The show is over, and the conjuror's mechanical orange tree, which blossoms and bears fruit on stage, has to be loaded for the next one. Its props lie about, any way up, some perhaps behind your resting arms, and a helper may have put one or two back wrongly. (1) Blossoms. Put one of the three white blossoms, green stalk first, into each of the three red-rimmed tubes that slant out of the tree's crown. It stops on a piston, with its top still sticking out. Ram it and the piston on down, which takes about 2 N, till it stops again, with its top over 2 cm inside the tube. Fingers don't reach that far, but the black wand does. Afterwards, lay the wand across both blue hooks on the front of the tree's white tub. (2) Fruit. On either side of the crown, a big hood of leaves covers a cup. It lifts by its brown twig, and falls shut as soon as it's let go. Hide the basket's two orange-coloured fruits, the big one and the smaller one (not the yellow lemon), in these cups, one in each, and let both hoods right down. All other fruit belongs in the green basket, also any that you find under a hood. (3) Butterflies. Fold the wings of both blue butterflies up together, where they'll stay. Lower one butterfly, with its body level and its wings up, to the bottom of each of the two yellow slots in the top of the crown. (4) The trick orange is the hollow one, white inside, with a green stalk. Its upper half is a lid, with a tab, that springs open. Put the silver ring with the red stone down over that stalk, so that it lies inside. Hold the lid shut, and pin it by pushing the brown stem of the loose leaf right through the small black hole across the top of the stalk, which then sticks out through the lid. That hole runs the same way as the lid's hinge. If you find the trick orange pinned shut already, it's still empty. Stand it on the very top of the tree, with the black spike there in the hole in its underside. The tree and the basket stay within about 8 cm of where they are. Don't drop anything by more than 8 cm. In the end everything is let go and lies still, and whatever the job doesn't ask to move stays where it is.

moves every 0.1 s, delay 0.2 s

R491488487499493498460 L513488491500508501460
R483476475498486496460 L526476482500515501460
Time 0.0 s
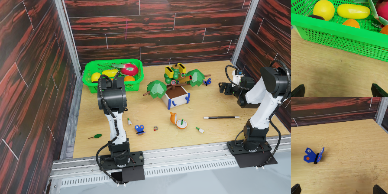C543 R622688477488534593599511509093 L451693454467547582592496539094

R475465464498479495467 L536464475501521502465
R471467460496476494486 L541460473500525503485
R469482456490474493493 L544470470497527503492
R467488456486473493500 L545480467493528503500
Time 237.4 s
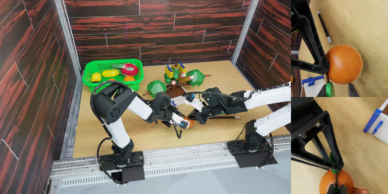C543 R555688410439573530547503588009 L548692412580552529467580449031

R501503496498499498492 L473477506503500497500
R507510495497499495492 L469479507501496498540
R512518494496499491492 L465482507499491499540
R518513493495500488493 L465482510498485498527
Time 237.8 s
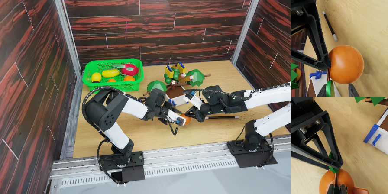C543 R549681411431565532546505589009 L541686412582549529469581450049

R522507490494499484492 L468477514499481496507
R524503490493499483492 L472481515498481496500
R525500492493500482493 L469486516495478498500
R525499495493501482493 L463495516491475501500
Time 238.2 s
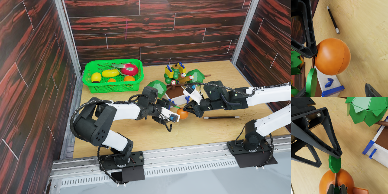C543 R547671412427561532545507589009 L534678412582546535478581446076

R524497497494501483492 L462499516490473502500
R519493506495502484492 L461501516490473503500
R516495513495504484493 L462499517491473502500
R515509513493503480493 L465486520496474499500
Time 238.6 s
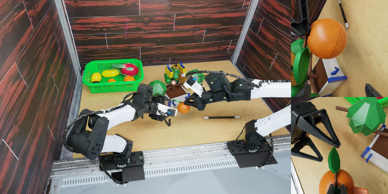C543 R546657413426559533546507589009 L527677412576550542487575435077

R517534504491500475493 L473479521501479498500
R517539503489500474493 L475473522503479497500
R516535504489499475493 L475469524504478497500
R512524508489500477493 L472465526505476496500
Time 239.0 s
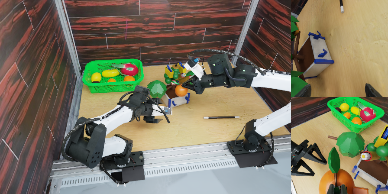C543 R543644421427556539550505586009 L520680412568557546496565425077

R512528502489499478493 L476467525507480497500
R511529501488498478493 L475468524506480497500
R511531502487498477493 L473468523506479497500
R509526508487499477493 L470464524506476497500
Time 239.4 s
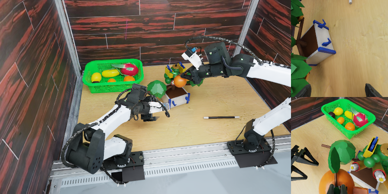C543 R541634428429555543554503584009 L515677414561560552507561421077

R511532501487499479493 L475466523507480497500
R511534502487499479493 L474467523507480497500
R511535506486499478493 L471468523506478498500
R508530514486500478493 L469466523505477498500
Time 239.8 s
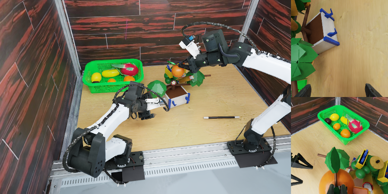C543 R539625434430555546556502583009 L510674415555562557519557420077

R509537507486499479493 L474466522508480498500
R512542507486499479493 L473468522507480498500
R513545511485499479493 L471470522506479498500
R511541522485500479493 L468466525506477498500
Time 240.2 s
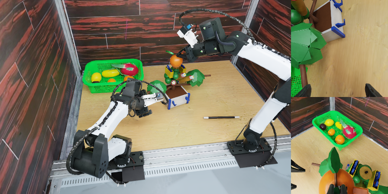C543 R537617443433555549559501580009 L505672417547564560530553420077

R510545513485500480493 L473467523508481499500
R511548512484499480493 L473471524507480500500
R513551513483499480493 L471473524506479500500
R511547522484500481493 L468471528506477500500
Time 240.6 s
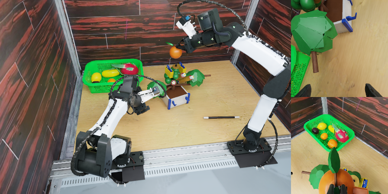C543 R537613454436555554564499577009 L500669419540566563541549423077

R512551515484500482493 L472471525508480500500
R511558515483499482493 L469471529507478500500
R510562516482499482493 L465472533505474500500
R507559510482498483493 L467471532507477500500
